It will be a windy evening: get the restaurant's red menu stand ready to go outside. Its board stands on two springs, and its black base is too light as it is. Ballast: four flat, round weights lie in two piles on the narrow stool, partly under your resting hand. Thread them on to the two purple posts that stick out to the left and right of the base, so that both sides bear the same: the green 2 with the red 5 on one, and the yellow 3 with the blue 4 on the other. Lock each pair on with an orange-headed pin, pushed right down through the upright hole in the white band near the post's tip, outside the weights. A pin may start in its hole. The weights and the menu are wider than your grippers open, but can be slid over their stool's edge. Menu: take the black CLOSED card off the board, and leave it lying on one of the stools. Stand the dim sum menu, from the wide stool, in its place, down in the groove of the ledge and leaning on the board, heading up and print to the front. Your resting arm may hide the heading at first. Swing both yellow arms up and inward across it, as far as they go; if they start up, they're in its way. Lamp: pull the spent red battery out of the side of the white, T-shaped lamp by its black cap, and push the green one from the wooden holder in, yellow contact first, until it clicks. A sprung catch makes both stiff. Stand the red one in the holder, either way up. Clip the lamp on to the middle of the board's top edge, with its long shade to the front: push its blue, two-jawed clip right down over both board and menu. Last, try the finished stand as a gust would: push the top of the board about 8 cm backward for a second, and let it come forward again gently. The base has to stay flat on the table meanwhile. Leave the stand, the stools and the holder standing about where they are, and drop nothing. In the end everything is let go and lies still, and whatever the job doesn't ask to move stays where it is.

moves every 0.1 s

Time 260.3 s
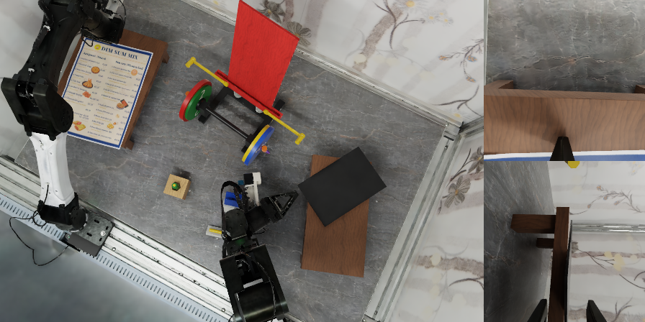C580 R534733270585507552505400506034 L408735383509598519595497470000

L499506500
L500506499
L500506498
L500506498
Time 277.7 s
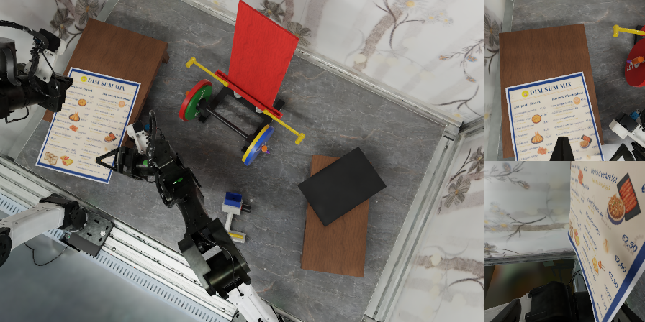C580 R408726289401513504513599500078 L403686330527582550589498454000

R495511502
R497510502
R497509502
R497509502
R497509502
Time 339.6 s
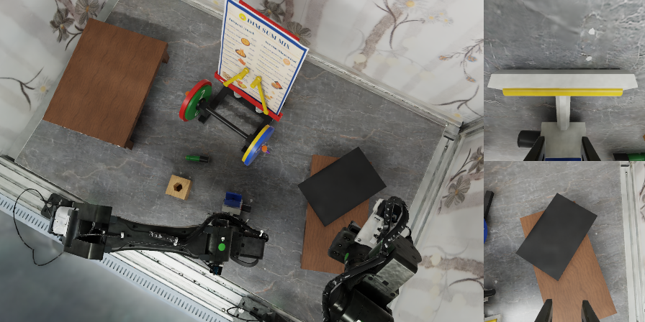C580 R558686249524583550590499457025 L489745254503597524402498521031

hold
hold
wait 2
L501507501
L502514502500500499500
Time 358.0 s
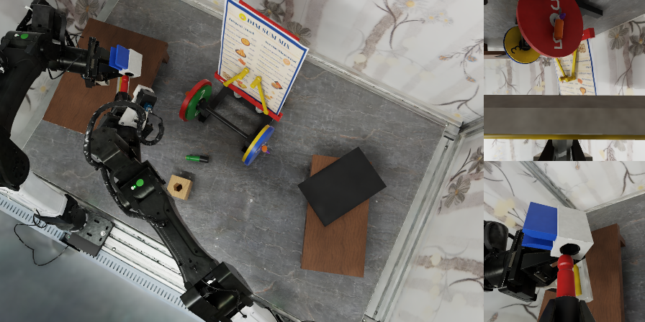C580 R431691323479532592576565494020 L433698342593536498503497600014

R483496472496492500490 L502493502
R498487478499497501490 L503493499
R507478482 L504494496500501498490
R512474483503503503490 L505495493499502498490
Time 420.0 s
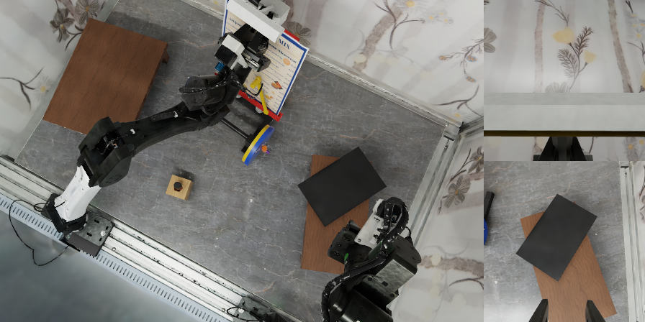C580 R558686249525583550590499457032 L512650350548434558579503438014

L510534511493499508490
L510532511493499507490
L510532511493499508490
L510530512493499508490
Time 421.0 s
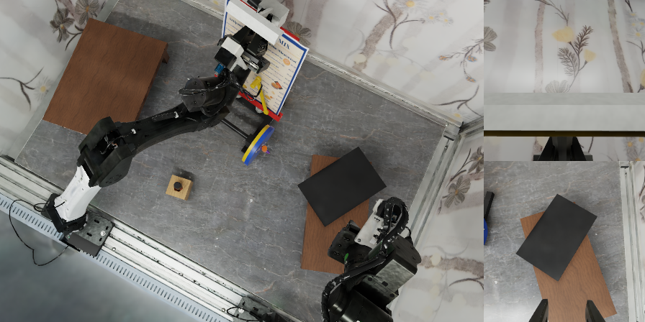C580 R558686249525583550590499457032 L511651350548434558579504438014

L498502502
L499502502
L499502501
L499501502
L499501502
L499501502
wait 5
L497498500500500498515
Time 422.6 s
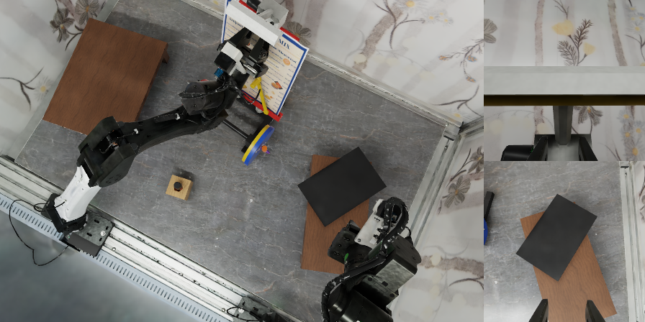C580 R558686249525583550590499457032 L511658350550437559578504438027

L479495482504498494500
L477496479503498494500
L477502477501498496500
L482498481501498496500
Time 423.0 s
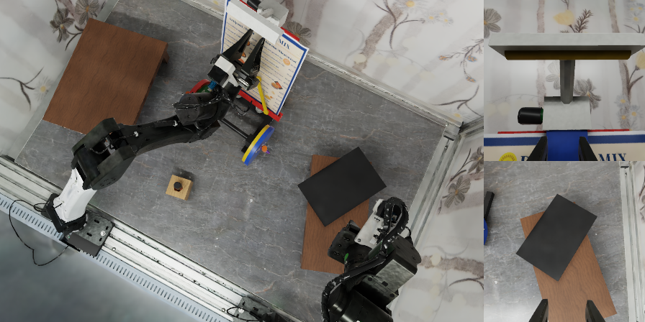C580 R558686249525583550590499457032 L507667346552440561578503437027

L486503484496498500500
L488508486492498504500
L490510490487498509490
L496507495484498510490
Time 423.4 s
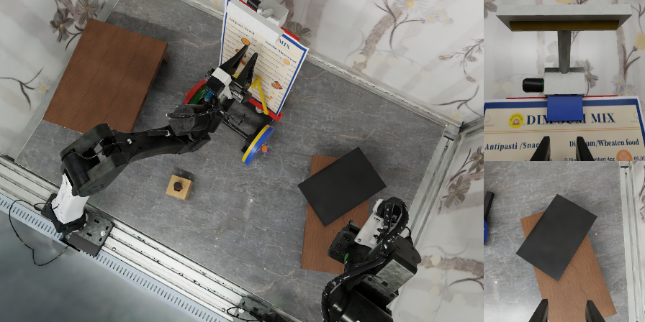C580 R558686249525583550590499457032 L504674343555449566578504438023

L499506500481498512488
L500512502479498513494
L501516502478498515492
L502518502479498515495
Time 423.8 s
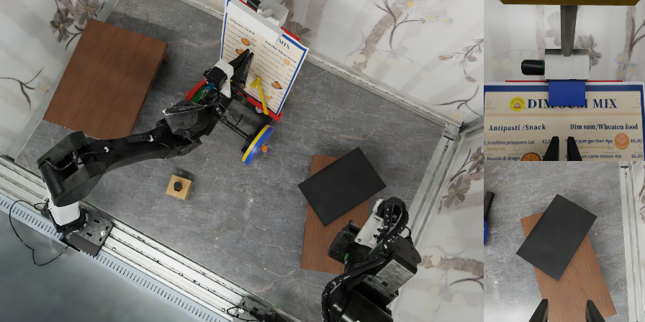C580 R558686249525583550590499457032 L504676343560470574578501438009

L502513504481498513491
L501506506484498510494
L503497509490498506500
L504489509495498502500
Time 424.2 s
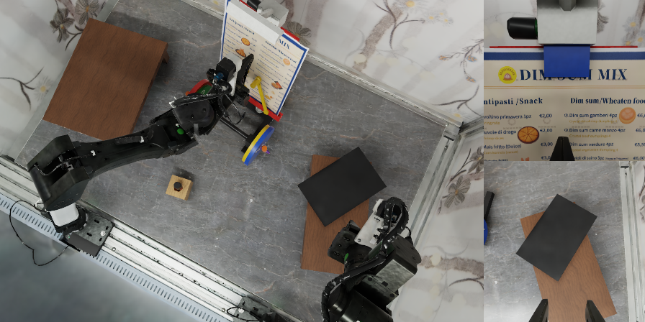C580 R558686249525583550590499457032 L505684344562494578578501438000

L505485508
L505486509
L505489510
L506493512
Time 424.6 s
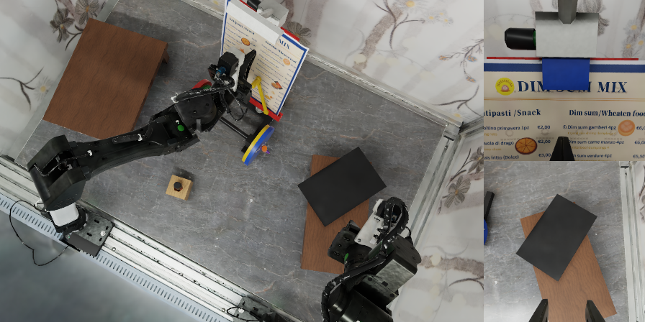C580 R558686249525583550590499457032 L506681345562495579579499438000

L506498512
L505500510
L504499507
L504495505
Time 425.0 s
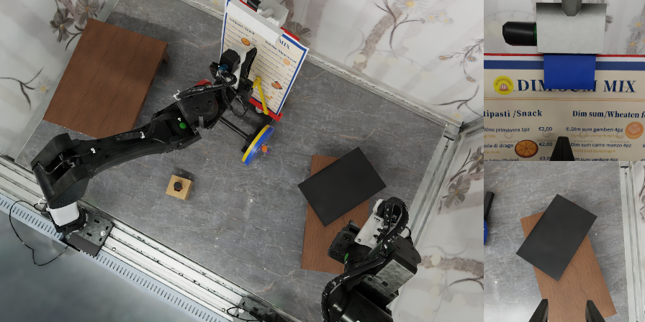C580 R558686249525583550590499457032 L507682347561495579579499439000

L504494505
L503495504
L501497503
L500497501
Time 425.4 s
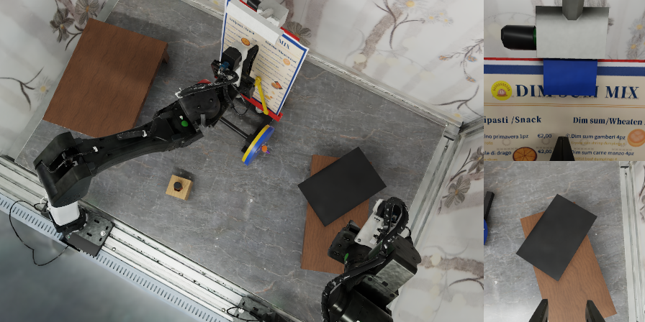C580 R558686249525583550590499457032 L508681348561495579579499439000

L501496500
L501496500
L501497499
hold
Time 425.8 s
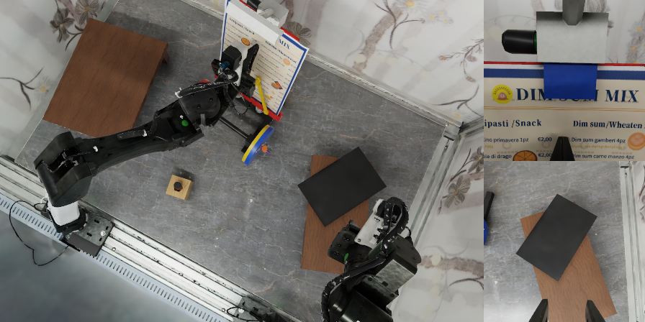C580 R558686249525583550590499457032 L508680348561493579579499439000

hold
hold
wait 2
L503503503
L507505506499500502500
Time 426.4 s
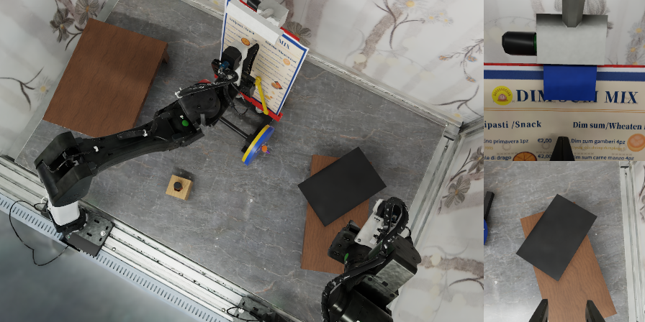C580 R558686249525583550590499457032 L508680348561493579579499439000

L510506510498500502500
L511507512497500503500
L510508515496500504500
L511509518496500504500
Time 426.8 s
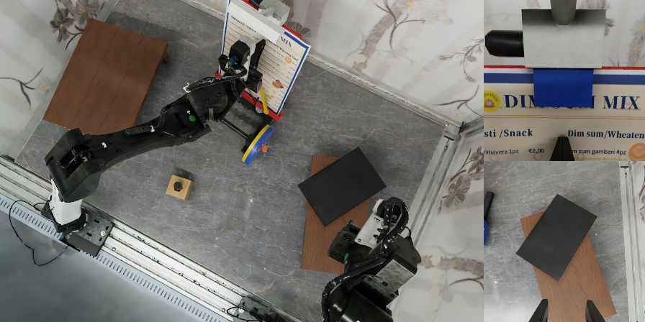C580 R558686249525583550590499457032 L512681351561494579579500439000

L512510520495500504500
L512510520495501504500
L508509514495501503500
L506509513495501503500
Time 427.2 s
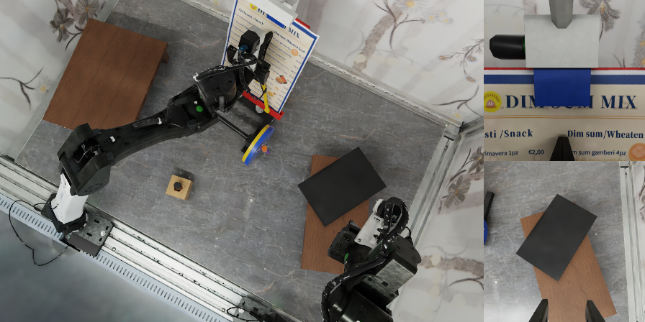C580 R558686249525583550590499457032 L516682356561497579579501439000

L506509512495500503500
L506510513495500502500
L504511511496500502500
L503511509496500502500
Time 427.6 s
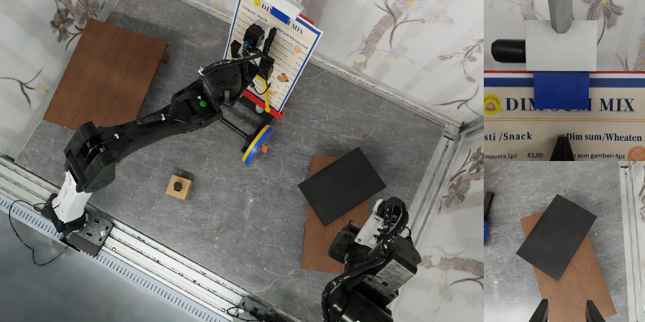C580 R558686249525583550590499457032 L518683359561499579579500439000

L503510510496500502500
L503510511496500502500
L504510511496500502500
L503510510496500502500
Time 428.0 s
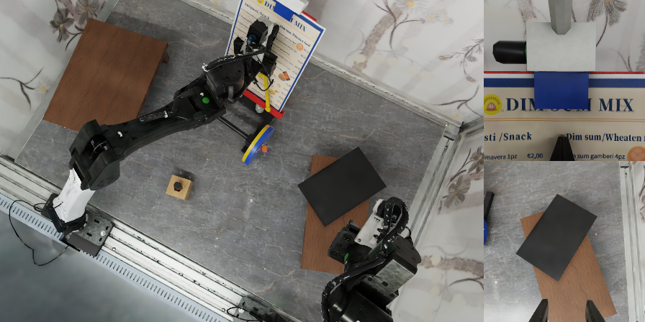C580 R558686249525583550590499457032 L520683361561500579579500439000

L501509508496500502500
L500509506497500502500
L499508504497500502500
L498508504497500501500
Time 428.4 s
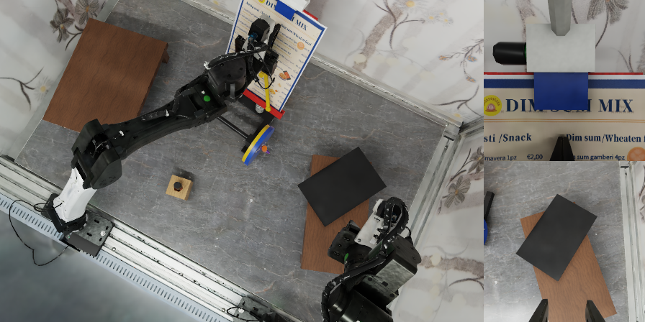C580 R558686249525583550590499457032 L520684362561501579579500439000

L498508504497500501500
L498508504497500501500
L498507504497499502500
L498507503498499502500
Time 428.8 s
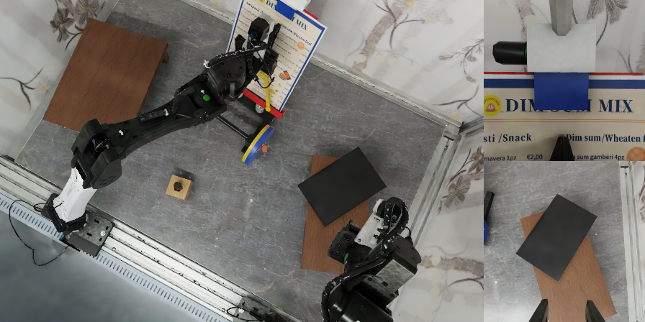C580 R558686249525583550590499457032 L520684362562502579579499438000

L498507503
L498507503
L498507503
L498507503
L498507503
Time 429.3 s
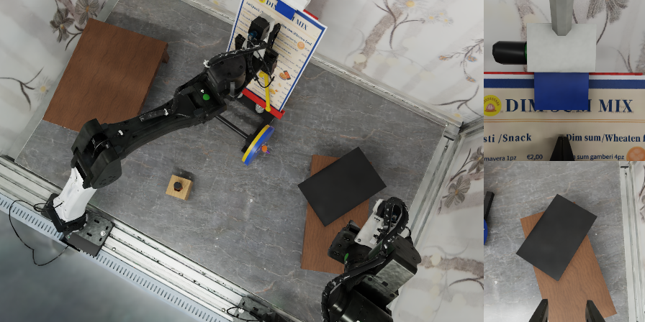C580 R558686249525583550590499457032 L520684362562502578578499438000

L499507502
L499506502
L499505501
L499504500
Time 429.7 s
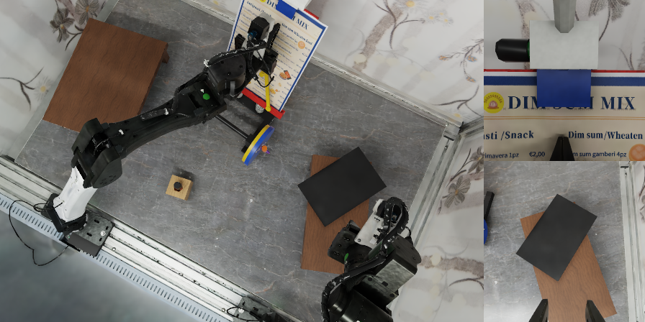C580 R558686249525583550590499457032 L520685363562503578578499438000

L500503500
L500503500
L500503500
L500502499
L500502499
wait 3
L500498499501500499500
L500495500501500498500
L497493494502500497500
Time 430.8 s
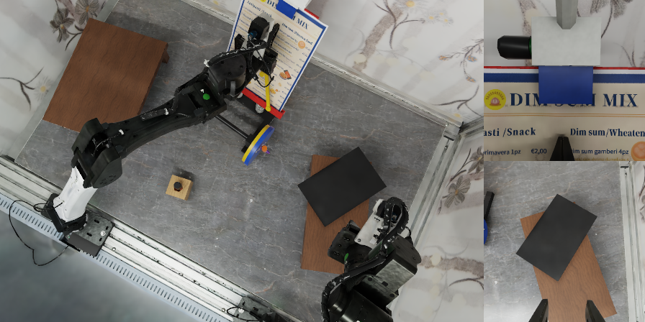C580 R558686249525583550590499457032 L520685363561504579579500439000

L495491488503500497500
L491488483504500496500
L490476479505501495500
L490461476507502493500
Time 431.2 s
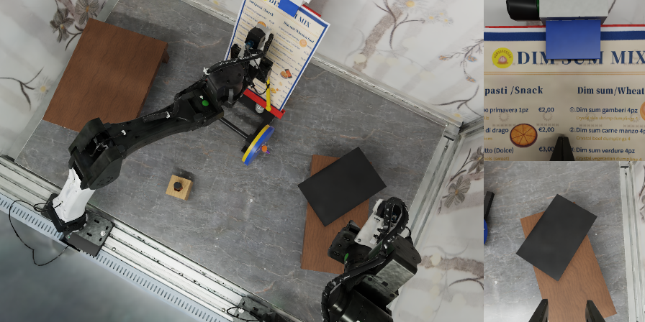C580 R558686249525583550590499457032 L517694362559508580580501440000

L490451476509502490500
L490448476509502489500
L491449476509502489500
L491451477509503489500
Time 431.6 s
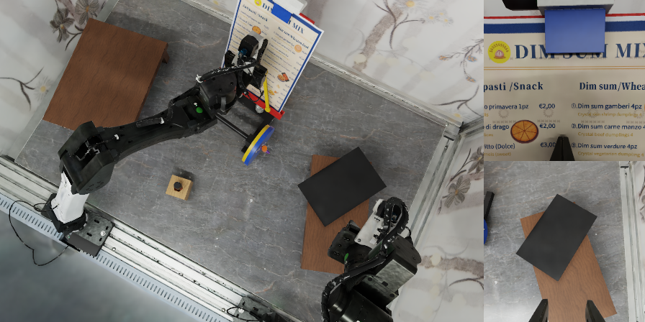C580 R558686249525583550590499457032 L513693357559505581581502441000

L492453477509503490500
L493453479508503490500
L494454480508503490500
L494455481507502490500
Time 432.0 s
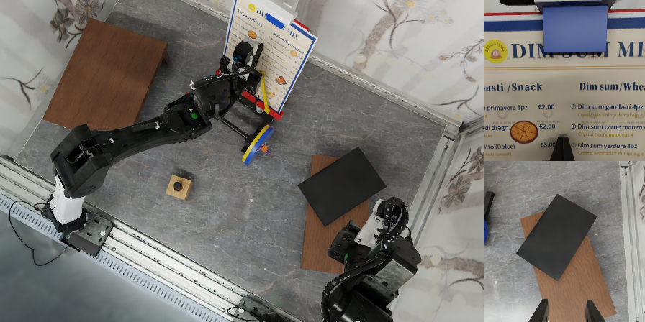C580 R558686249525583550590499457032 L511692354559503580580502441000

L493455481507502490500
L487453473507502490500
L481451465507503491500
L476450459507503491514
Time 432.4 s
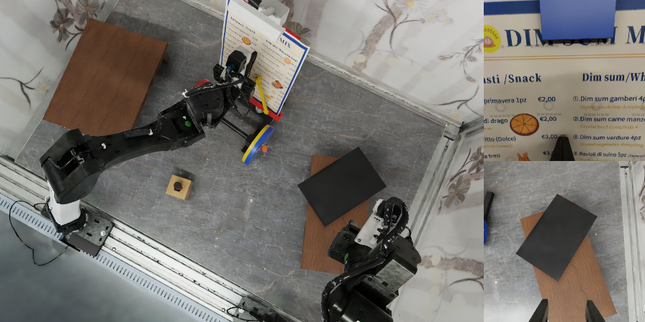C580 R558686249525583550590499457032 L506693348559505581581504441001

L475445459507503489512
L482442468508503487509
L483442473508503486515
L484446476508503486515
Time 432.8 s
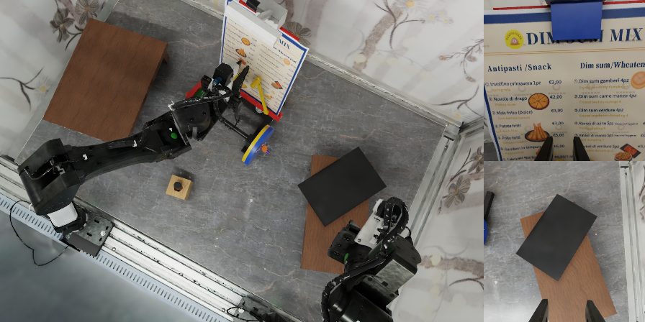C580 R558686249525583550590499457032 L500691342559505580580504441018

L486451478507503488508
L488449478507503487515
L490448479508503487515
L489450479508503487508
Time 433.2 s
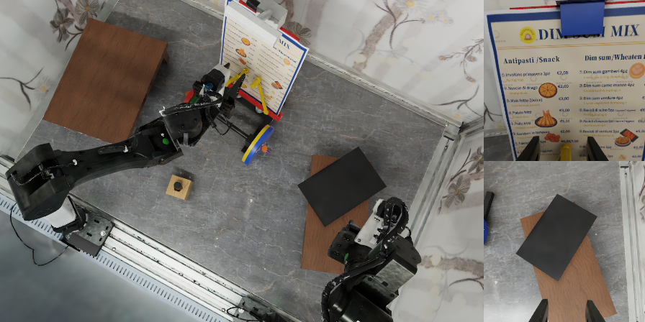C580 R558686249525583550590499457032 L495691338559506581581505441040

L491450481508503487500
L493450483507503487500
L494450483507504487508
L493451482507504487508
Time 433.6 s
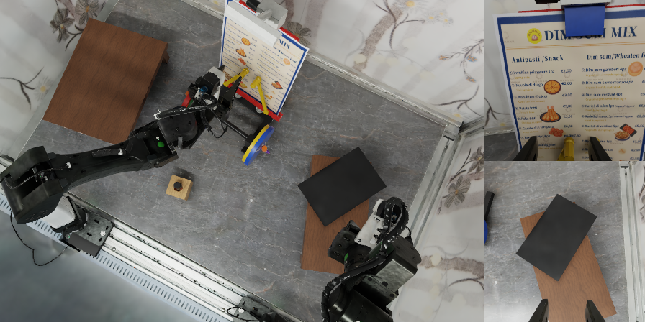C580 R558686249525583550590499457032 L493691337559506581581505441046

L492453481507504487505
L495453483507504487500
L498452485507504487500
L499451487507504487500
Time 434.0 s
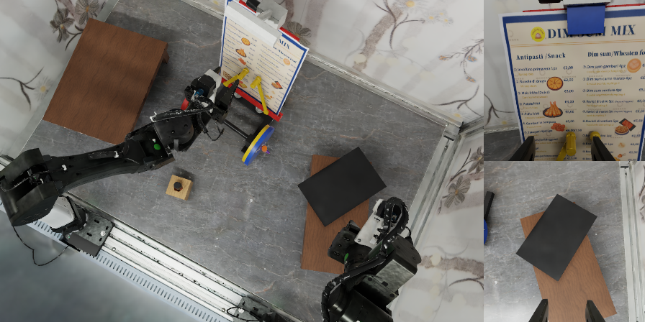C580 R558686249525583550590499457032 L491691336559506581581505441049

L499452487507504487500
L500452487507504487500
L500453487507503487500
L499457489507503488500
L500469492505502491500
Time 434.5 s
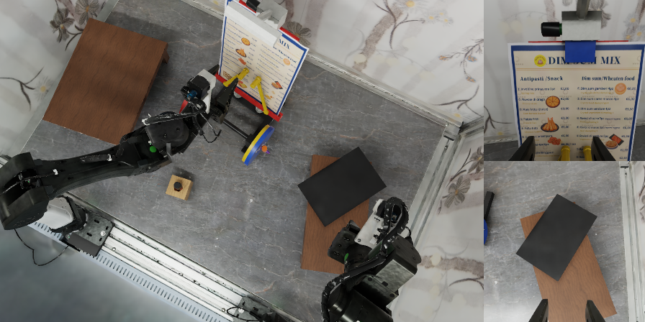C580 R558686249525583550590499457032 L491681333560497580580501440049

L500484497503501495500
L502496499
L502502500
L502503500
